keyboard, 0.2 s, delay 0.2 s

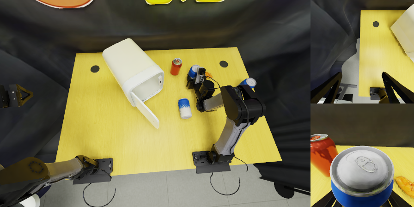R 261 670 451, -12 23 97, 99 0 13, 66. L -481 406 180, -6 87 48, 100 2 9, 92. Camera 717, 3 94 35, 100 -3 0

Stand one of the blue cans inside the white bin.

R> a5 r21 s4 q1 x16
